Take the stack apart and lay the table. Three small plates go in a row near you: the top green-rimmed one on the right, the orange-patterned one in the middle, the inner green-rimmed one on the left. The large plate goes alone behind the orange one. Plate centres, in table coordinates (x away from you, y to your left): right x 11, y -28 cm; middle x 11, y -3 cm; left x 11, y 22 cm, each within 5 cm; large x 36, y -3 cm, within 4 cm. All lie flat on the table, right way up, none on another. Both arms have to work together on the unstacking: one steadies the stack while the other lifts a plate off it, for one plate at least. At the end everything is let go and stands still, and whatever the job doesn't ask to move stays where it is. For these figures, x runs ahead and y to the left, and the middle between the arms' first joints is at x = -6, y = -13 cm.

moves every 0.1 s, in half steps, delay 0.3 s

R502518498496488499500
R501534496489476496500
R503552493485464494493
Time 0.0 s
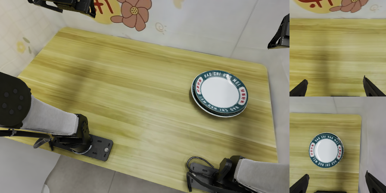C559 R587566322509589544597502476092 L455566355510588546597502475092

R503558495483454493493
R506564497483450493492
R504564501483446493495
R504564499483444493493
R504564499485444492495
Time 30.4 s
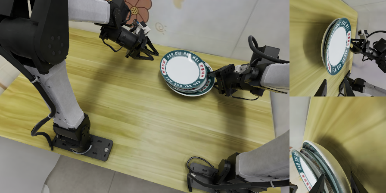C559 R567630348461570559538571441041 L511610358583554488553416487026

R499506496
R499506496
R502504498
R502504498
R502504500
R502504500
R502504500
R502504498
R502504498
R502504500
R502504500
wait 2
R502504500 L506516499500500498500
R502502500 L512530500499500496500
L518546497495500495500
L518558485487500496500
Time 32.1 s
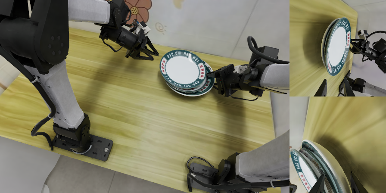C559 R567630347460571559539571441041 L511610358583554488553416487026

L513548478485500496500
L515540477487500496500
L521530476491502495500
L520530474489504498500
L522524470488504500500
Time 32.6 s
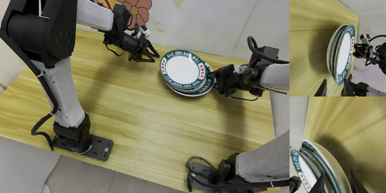C559 R567630347460571559539571441041 L513617361585551491550415487026

L522516472492502499500
L524512474494502499500
L522510472492502501500
L522510474492502501500
L523510476494502501500
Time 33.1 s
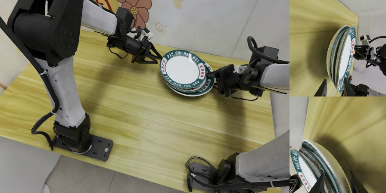C559 R567630347460571559539571441041 L517619361586550490549413488026

L517510477
L510512476494502503500
L505514479494502503500
L505514479
L505514479
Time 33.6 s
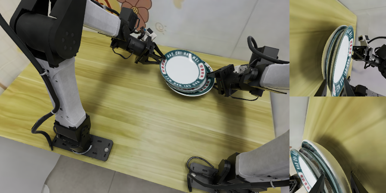C559 R567630347460571559539571441041 L519619360586549489548413489026

L505514479
L503510483
L503506491
hold
hold
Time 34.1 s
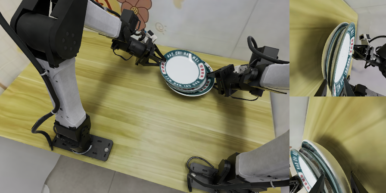C559 R567630347460571559539571441041 L520620358586549487549413491026

hold
hold
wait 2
L500498500502500500473
L500498500502500500473
L502494498500502498488
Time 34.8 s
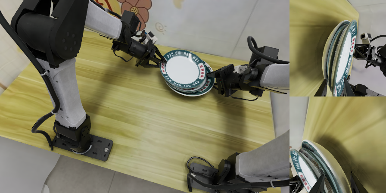C559 R567631347460571559539571441041 L520621358586550487549413491026

L502490498498500498493
L502490498500500498493
L502490498500502498493
L502490498
L502490498
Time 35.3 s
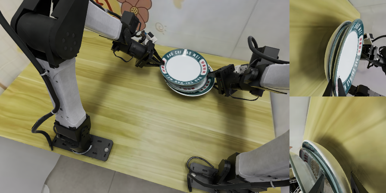C559 R567630348460570559538571441041 L520622358585551488550414490007

L502490498
L502490498
L502490500
L502490502
L502490502
L503490504
L503490504
L503490504
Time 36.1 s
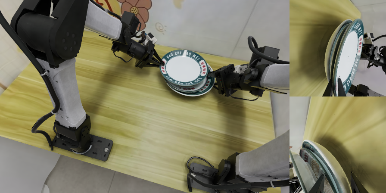C559 R567630348460570559539571441041 L519622357585551487551414491007

L503490504
L503490504
L503490504
R512484484 L503490504
R523466468 L503492504
R530442457 L498480502499500496493
R539418465507496495500 L496472501
R541412487517496491500 L496468503497500496493
R538388512524490488500 L499456506501500494493
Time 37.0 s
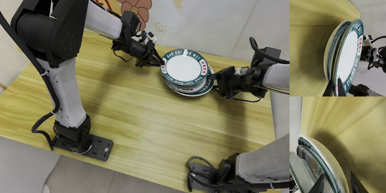C559 R567630341458574552537567435041 L520621357585551487551414491007

R531358529530482487500 L499448508503500491493
R530348536534482486500 L497448509505500491493
R528350538538480484494 L497448509502500489493
R523360531534482486494 L495452507502500489493
R523370529533482489500 L493454509502500489493
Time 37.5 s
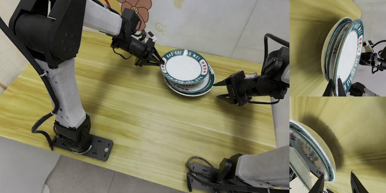C559 R569622331455580540541558430041 L519618357584552485552415495007

R523380531535486488500 L493456509502500489493
R522396533535490488500 L495460509505500491493
R517408530531492491500 L497466507505500491493
R517412528529494493500 L497470507505500491493
R517414528529496493500 L497474507505500491493
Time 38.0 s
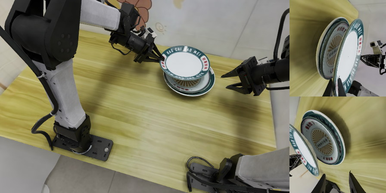C559 R570609331453581536550558436036 L519614357584552484552414496007

R519418529527496494500 L497474507505500491493
R517420528527498494500 L497474507505500491493
R519422527527498494500 L499478504503500491493
R516426526525498494500 L500484502501502494493
R517432528526500496500 L500494502
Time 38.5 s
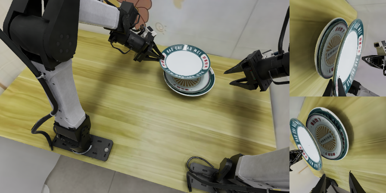C559 R570604330452581534554557438036 L518612357585550485550414495007

R517438530526500496500 L500500500
R515444528524502496500 L500504500
R515444528524502498500 L500506500
R515444528524504498500 L500506500
R515444528524504498500 L500506500
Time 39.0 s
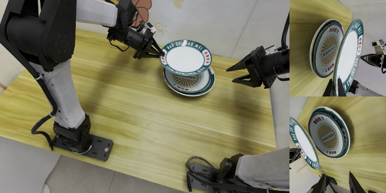C559 R571601330452581533556557440036 L518609358587548485547412494007

R510450523522502498500 L500506500
R503462516518500499500 L500506500
R499472508514500500500 L500506500
R499482506508500499500 L500506500
R501490504 L500506500
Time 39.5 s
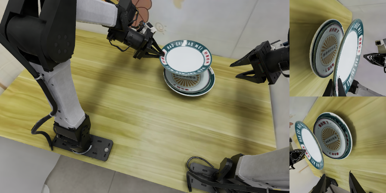C559 R573597332453580539555560443036 L518609358587548485547412494007

L500506500
L500506500
L500506500
L500506500
L504508475
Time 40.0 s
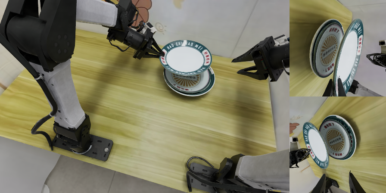C559 R572594333453578542556562445036 L518609358587548485547412494007

L508508450
L510512421
L512506399
L513498407
L511500407497496505493
L510508409495494505493
L506512414493494507493
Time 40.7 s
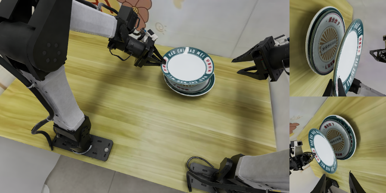C559 R572594333453578542556562445036 L520611347587547485546412492007

L506514414491494508493
L506516414495494507493
L505516418495492507493
L505516418495492507493
L505518418495490507493
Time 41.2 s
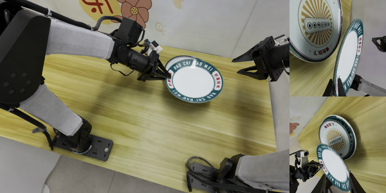C559 R573594333454578542556562445036 L523611330587546484545411491007

L504520424495490509493
L504526426495488509493
L505532430497486509493
L502532447497484509493
L498550462497482509493
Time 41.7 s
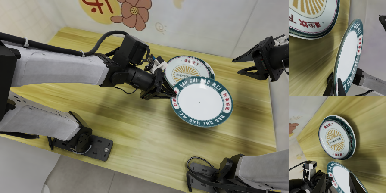C559 R573594333454578542556562445036 L526612312587546480545411491007

L500562474501482506493
L495556485501484508493
L489570496496484513493
L489568508500484510493
L491568508502486510493
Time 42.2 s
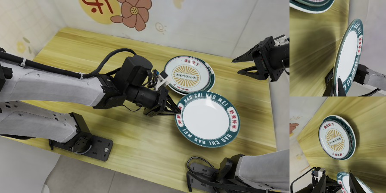C559 R573594333454578542556562445036 L528617300587545480544411491007

L488554504500488510493
L488546504502488510493
L490540504503488506493
L490542504503490506493
L486546502501490508493
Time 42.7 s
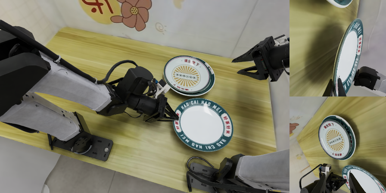C559 R573594333454578542556562445036 L528625301587547482546412493007

L486538502502490510493
L486532502501490508493
L488532504503490506493
L488536504503490506493
L486534502501490508493
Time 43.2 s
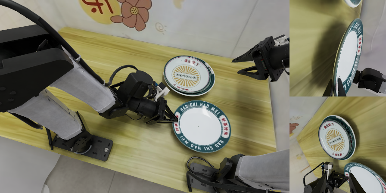C559 R573594333454578542556562445036 L528629301587547482546412493007

L484526503501490508493
L486518502503490506493
L488516502503490506493
L488516504503490506493
L488516504503490506493
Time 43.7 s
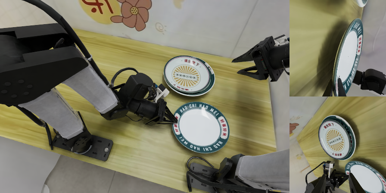C559 R573594333454578542556562445036 L528632301587547482546412493007

L490514504503490506493
L495510505501494504493
L497504505
L499504504
L499504504
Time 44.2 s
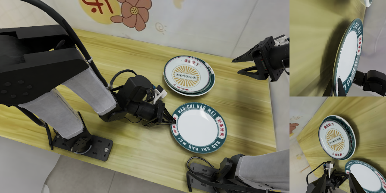C559 R573594333454578542556562445036 L527633301586548485548413493007

L498504502
L498504502
hold
hold
hold
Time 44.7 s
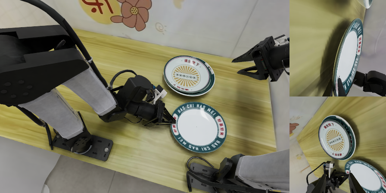C559 R573594333454578542556562445036 L527633301586548485548413493007

hold
hold
hold
L498502498500500502523
L498502498500500502523
L498502498500500502517
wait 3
L496496503
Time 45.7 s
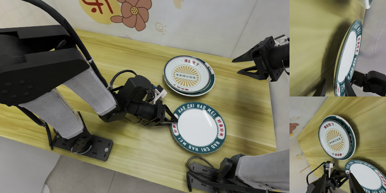C559 R573594333454578542556562445036 L527634301586549485548413494029

L492492503
L485486505
L477480506
L469470507503500495500
L462466504505502493500
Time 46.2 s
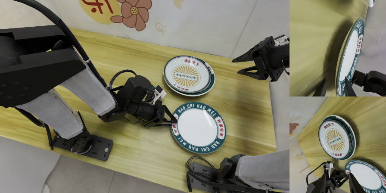C559 R573594333454578542556562445036 L526634301585551485550414495029

L472442502505504491500
L484424501505506493500
L500418502506508489500
L513404528512508484500
L507406543510506486500
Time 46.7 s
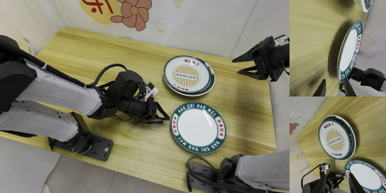C559 R573594333454578542556562445036 L517629300583554485554416499029

L504406550510508486500
L504422564514510486500
L502444575514514486500
L497466583512516488500
L499476557512516488500
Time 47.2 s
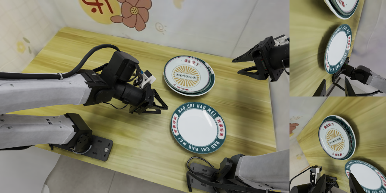C559 R573594333454578542556562445036 L517615309584553486553415499029

R497514494503502504500 L501472559516516485500
R494528491505502505500 L499474567514516486500
R487542480504504510500 L496478586512514488500
R484532474502504510500 L500478565514514488500
R481534471506504511500 L501476567516514485500
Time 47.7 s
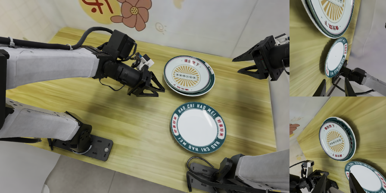C559 R573596334455578544556563447036 L514613323584553484553415497029

R481546469510506513500 L498476573514512488500
R476562461511508517500 L493480592514510488500
R477548467505506515500 L497482571516510487500
R475538472505504515500 L497482571516510487500
R479536481506504511500 L496482576512510488500
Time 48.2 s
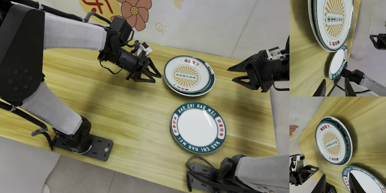C559 R572606331454573549552568448036 L512613337583552481553415495029

R478546477506504511500 L493484594512510488500
R478534479502502512500 L496488574514508488500
R481528481500502510500 L497490567516508487500
R484524488501502508500 L498490561513508490500
R484528486499502508500 L498492563511506490500
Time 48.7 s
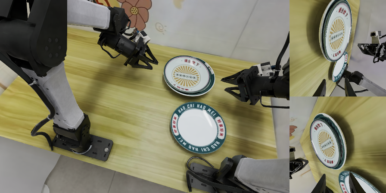C559 R570615328451570553547572449036 L510612351583552479551415491029

R481526485497500509500 L497496557511504490500
R482524487497500509500 L497496547509504491500
R484522486497500507500 L498494537507504491500
R481526485495500509500 L502500526505502491500
R481528485495498507500 L507504519505502491500
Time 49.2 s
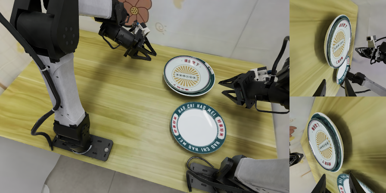C559 R570617329452568556546573450036 L509612361583552479550415486029

R480530487493498507500 L508508515503500491500
R480530487495498507500 L510512515503500491500
R478532487495498507500 L512514512501500492500
R477530485493498507500 L511516506497500494500
R479526483493498507500 L509512503495500495500
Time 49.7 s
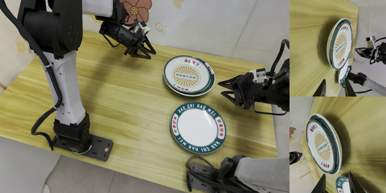C559 R570620330452567556546574450036 L509614363583552479549415483029

R481520483493498507500 L506508501495500495500
R481518483495498507500 L506506501495500495500
R481516485495498507500 L506508501495500495500
R481516485495498507500 L506508501495500495500
R486510488497498505500 L504504501497500494500
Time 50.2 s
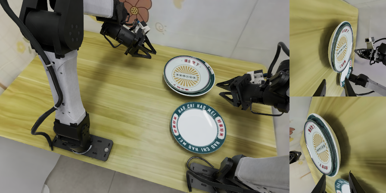C559 R569622330452567556545574450036 L509615364583552480549415483029

R491506493
R493502497
hold
hold
hold
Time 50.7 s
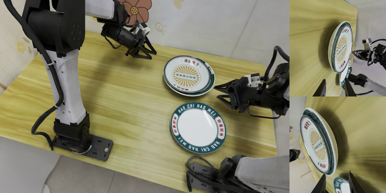C559 R567624328450568554544574448036 L510616364584550479547413484029

hold
R499512506
R498524512
R495524509
R495526507494500503500
R495522509
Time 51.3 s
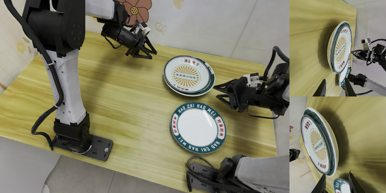C559 R567625330450567556545575451036 L510615364584549479547413484029

R497522509
R497520507
R499516504
R497516505
R495516507
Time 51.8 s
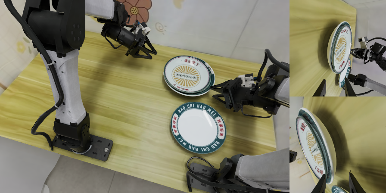C559 R566629332449566555544575450036 L510615364584549479547413484029

R495516507
R498514502494504499500
R504510499496504499500
R506508499495504497500
R506508499
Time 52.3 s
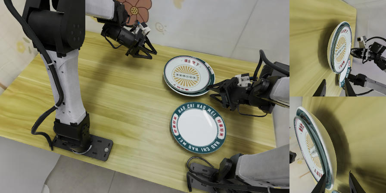C559 R564630333448566555544575451036 L510615364584549479547413484029

R506508499
R506506499
R504504499
hold
hold
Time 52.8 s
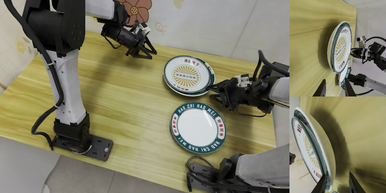C559 R565631333449567554543574449036 L510615364584549479547413484029

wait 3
R496502503
R495502507
R491504509
R489504510
R486506514
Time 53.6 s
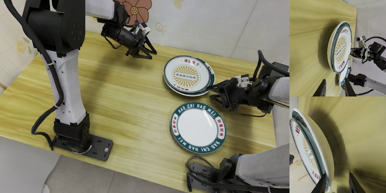C559 R565631333450568554544574449036 L510615364584549479547413484029

R482506517
R479504518
R477502520
R484498515
R486496514
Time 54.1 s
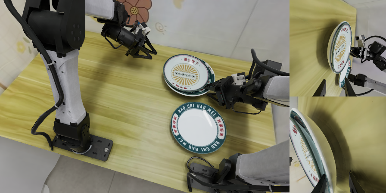C559 R562633336451568554546573449036 L510615364584549479547413484029

R486494516
R486494516
R490494514
R492492511
R493492509
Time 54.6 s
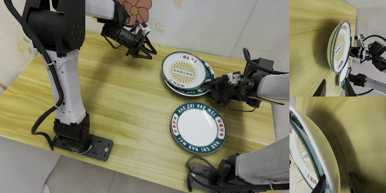C559 R560634339451569554545573448035 L510615364584549479547413484029

R493492509
R499494504507498505493
R502494500509498509493
R505494493512498512500
R502496489510498513500
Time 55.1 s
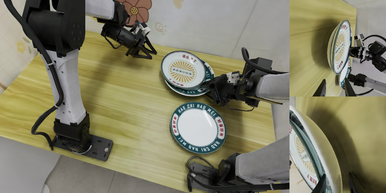C559 R559634339451568554544573448032 L510616364584549479547413484029

R503496491506498509492
R501496494503498506492
R503496495
R505500495
R505500495
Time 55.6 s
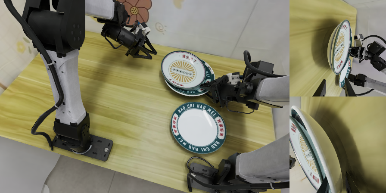C559 R559634339447563557541578452021 L510616364584549479547413484029

R503500495
R501500496500498500479
R499500496500498500479
R501502496500500500482
R501502496498500500483
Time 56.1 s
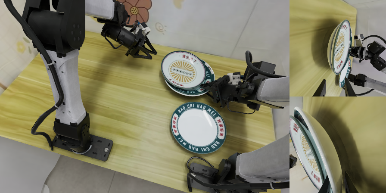C559 R560633339447562558541578453018 L510616364584549479547413484029

R499502496498500500483
hold
hold
hold
hold
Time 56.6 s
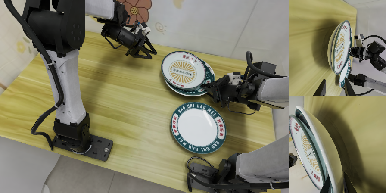C559 R560633339446562558541579454018 L510616364584549479547413484029

L512512496
L521526493498500502500
L530534485495498507500
L535538480491498508500
L524526484489498508500
L520522487489496508500
L521520493493496505500
L521516491493498505500
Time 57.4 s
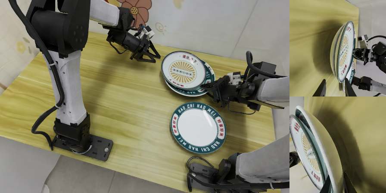C559 R560633339446562558541579454018 L515621363584551480548414481029

L520508489491498506500
L519502491492498503500
L519498493494498503500
L519498491494498503500
L519496491
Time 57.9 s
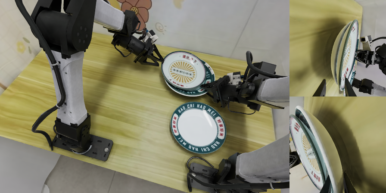C559 R560633339446562558541579454018 L518624362583552479550415482029

L519494491
L513492494
L510490496
L506490499
L506490499
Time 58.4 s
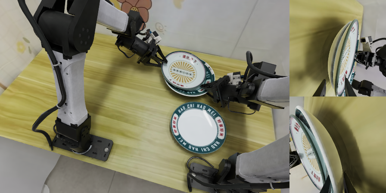C559 R560633339446562557541579454018 L522624361582553479550415484029

L506490499
L506490499
L504490499
L502490502
L500490502
